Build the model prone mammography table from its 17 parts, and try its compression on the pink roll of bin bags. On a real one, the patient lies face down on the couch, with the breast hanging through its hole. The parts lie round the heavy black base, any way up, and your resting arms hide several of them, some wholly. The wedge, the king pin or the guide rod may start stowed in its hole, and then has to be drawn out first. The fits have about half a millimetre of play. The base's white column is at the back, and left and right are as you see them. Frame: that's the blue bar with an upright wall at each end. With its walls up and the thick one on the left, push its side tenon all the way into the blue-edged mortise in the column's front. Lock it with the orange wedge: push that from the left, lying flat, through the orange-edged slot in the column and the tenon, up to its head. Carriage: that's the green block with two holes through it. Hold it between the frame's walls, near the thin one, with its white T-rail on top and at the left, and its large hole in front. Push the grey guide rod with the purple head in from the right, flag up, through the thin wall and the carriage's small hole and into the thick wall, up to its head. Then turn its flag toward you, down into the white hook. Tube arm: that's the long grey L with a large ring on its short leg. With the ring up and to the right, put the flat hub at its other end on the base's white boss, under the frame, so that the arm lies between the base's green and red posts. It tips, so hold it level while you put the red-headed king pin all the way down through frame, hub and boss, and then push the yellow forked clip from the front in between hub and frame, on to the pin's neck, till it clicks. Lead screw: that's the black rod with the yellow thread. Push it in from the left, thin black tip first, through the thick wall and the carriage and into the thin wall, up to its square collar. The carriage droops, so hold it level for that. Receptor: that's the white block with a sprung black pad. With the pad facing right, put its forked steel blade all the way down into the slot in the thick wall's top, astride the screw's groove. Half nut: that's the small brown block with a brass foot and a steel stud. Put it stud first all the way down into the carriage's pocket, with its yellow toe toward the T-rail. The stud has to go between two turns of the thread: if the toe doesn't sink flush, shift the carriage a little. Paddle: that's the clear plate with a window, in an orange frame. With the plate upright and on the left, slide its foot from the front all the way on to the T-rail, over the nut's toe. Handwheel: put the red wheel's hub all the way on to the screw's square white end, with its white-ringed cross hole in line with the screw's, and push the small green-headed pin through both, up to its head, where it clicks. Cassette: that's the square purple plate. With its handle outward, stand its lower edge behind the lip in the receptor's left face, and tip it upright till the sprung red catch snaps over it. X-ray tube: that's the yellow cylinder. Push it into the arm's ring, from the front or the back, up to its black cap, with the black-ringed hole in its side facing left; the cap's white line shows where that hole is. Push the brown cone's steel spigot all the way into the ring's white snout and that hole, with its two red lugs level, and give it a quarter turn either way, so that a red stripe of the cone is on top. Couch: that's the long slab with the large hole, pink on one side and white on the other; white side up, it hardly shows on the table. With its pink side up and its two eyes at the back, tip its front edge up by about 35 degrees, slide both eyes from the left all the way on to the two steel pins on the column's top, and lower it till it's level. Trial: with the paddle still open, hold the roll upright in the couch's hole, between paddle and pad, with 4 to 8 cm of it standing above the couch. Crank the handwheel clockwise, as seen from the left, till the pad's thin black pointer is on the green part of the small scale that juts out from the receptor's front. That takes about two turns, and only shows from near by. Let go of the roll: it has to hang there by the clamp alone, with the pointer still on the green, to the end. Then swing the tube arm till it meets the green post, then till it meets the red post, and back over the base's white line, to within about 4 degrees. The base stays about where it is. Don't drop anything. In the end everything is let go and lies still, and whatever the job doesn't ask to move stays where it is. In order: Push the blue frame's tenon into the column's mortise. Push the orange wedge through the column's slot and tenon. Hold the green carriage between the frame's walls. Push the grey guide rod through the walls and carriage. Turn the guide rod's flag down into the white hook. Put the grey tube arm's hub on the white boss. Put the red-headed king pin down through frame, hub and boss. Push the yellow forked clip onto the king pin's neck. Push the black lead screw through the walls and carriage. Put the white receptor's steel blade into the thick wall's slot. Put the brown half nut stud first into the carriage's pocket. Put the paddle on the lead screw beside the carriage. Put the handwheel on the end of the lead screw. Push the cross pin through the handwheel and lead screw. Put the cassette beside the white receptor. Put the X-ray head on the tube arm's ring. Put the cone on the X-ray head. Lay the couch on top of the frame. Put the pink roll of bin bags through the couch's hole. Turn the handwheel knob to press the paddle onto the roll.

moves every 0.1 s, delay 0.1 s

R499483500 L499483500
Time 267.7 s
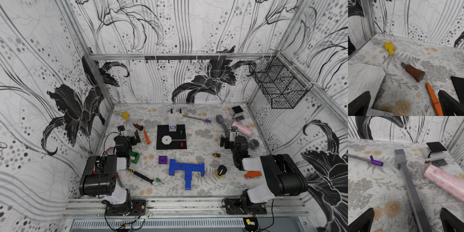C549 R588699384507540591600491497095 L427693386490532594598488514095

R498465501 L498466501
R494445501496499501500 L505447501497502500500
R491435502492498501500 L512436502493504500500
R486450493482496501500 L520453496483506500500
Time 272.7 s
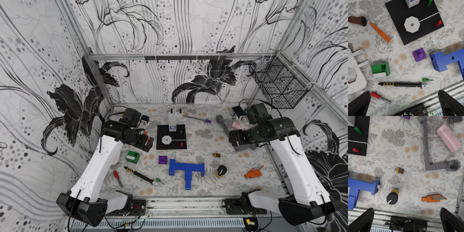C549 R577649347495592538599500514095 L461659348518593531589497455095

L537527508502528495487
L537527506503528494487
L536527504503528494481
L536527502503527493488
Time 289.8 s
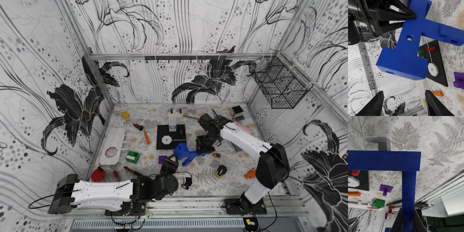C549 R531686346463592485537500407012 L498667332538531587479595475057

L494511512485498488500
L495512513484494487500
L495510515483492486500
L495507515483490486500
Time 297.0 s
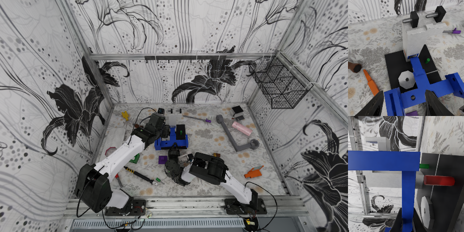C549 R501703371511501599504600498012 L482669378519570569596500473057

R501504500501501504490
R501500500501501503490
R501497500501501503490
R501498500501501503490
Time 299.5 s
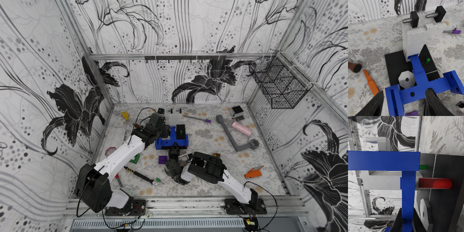C549 R501705373512501599500600499012 L482669378519570569596500473057

R499498500
R499498499
R499498499
R499498500
R499498500
R499498500
R499498500
R499498500
R499498499
R498497496
R498497493
R498496491
R499496491
R500496494
R501494498
R501493500
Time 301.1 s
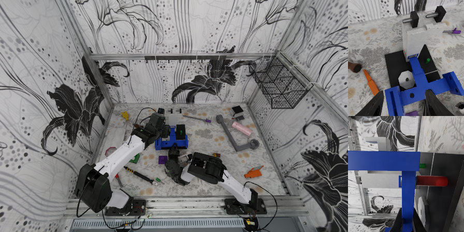C549 R501706373511502599502600498012 L482669378519570569596500473057

R502493501501501503490
R502492501501501503490
R502492500501501503490
R502492499501502503490
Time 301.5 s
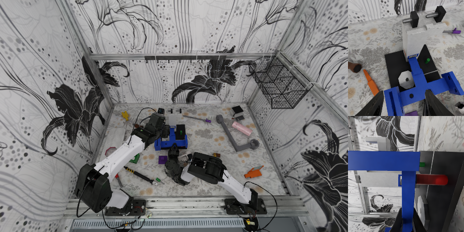C549 R500706373510502600502600498012 L482669378519570569596500473057

R502492499502502503490
R502491499502502503490
R502491499502502503490
R502491499502502503490
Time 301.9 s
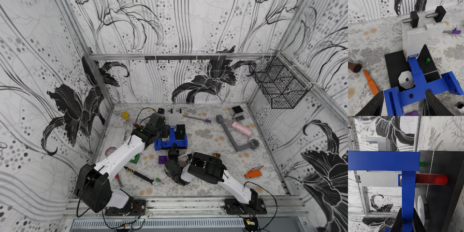C549 R500706373509502600502600498012 L482669378519570569596500473057

R502492499501502502490
R502494500
R502496500
hold
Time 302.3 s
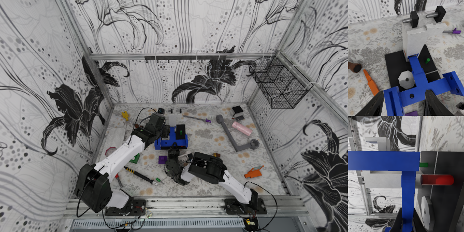C549 R501704373511501599499600499012 L482669378519570569596500473057

R501502500
R500502500
R500502500
R500502500
R500502500
R500502500
R500502499
R500502500
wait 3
R499502501
R500502503
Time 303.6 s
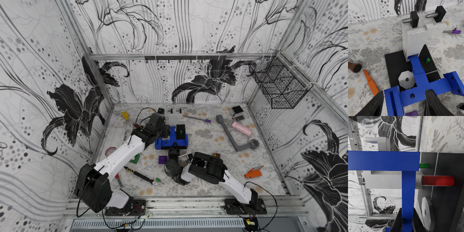C549 R501704373511501599500600499012 L482669378519570569596500473057

R500502504
R499502505
R499502506
R499502506
R499501508
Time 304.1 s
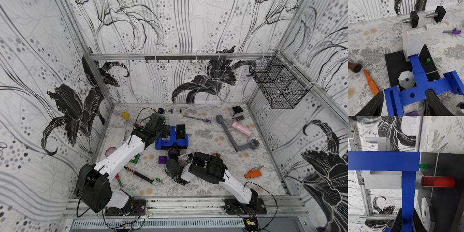C549 R501704373511501599500600499012 L482669378519570569596500473057

R498501509
R498501510
R497501509
R497502507
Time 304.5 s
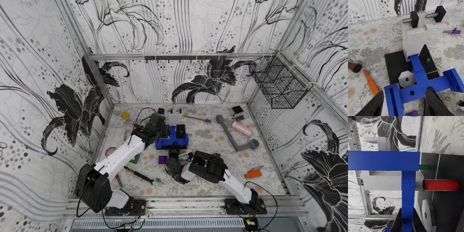C549 R501704375511501599500600499012 L482669378519570569596500473057

R498502506
R498501506
R498501505
R498501505
R498501505
R499501505
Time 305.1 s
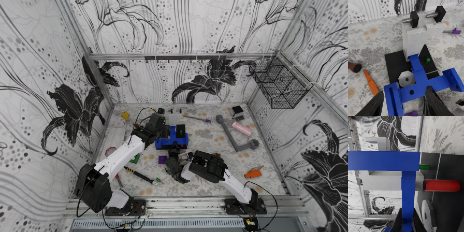C549 R501704375511501599501600498012 L482669378519570569596500473057

R499501505
R500501504
hold
R499502497
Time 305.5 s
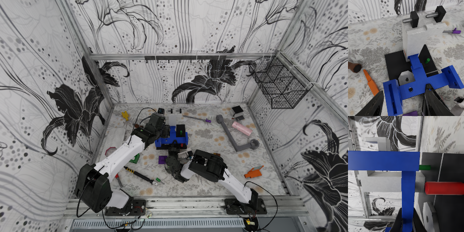C549 R501704377511501599500600499012 L482669378519570569596500473057

R499502496
R499502497
R500502497
R500501498
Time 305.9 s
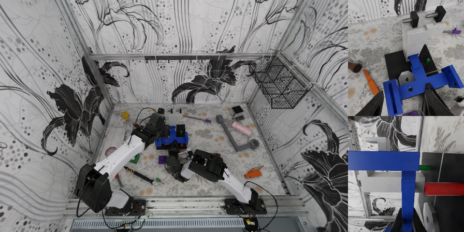C549 R501704377511501599499600499012 L482669378519570569596500473057

R501501498
hold
R501501499
hold
R500501504501501499490
R499502509
R499501516
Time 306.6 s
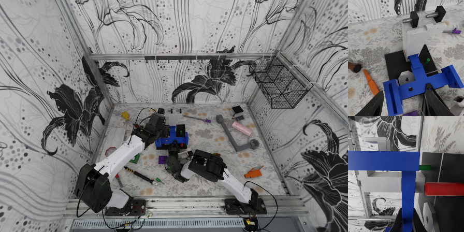C549 R501704377511501599499600499012 L482669378519570569596500473057

R499500518
R499500519
R499500516
R499500515
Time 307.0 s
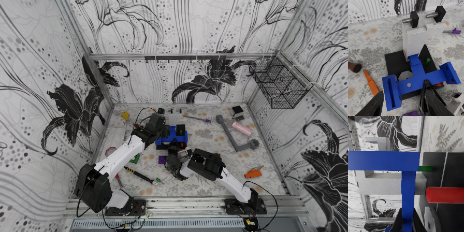C549 R501704381512500599499600501012 L482669378519570569596500473057

R499500513
R500500513
R500500513
R501500513
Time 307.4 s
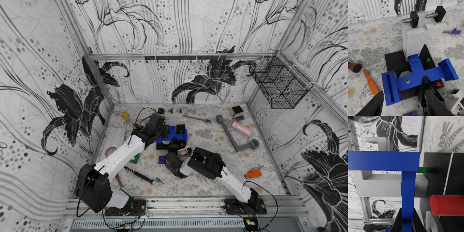C549 R501704383512500599499600501012 L482669378519570569596500473057

R502499512500500499490
R502499509
R501499507
R501499506
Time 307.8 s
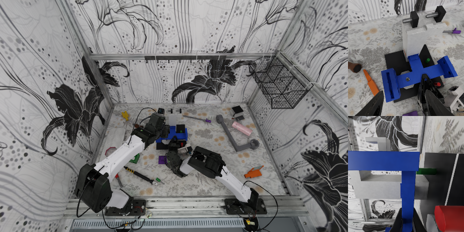C549 R501704385512500599500600500012 L482669378519570569596500473057

R501499506
R501499506
R501500505
R501500504
R501499504
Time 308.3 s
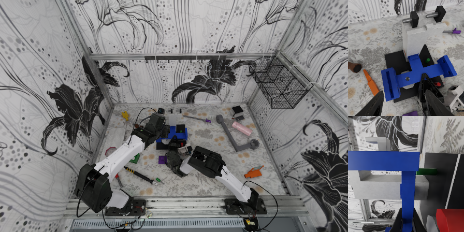C549 R501704386512500599500600501012 L482669378519570569596500473057

R501499504
R501500503
R501500503
R501499503
R501499504
R501500504
R501499503
R501499504
R501500502
R500501500
R500501500500501500518
R500501500500501500518
R500501500500500499515
R501507497499500497500
R501508496498499496500
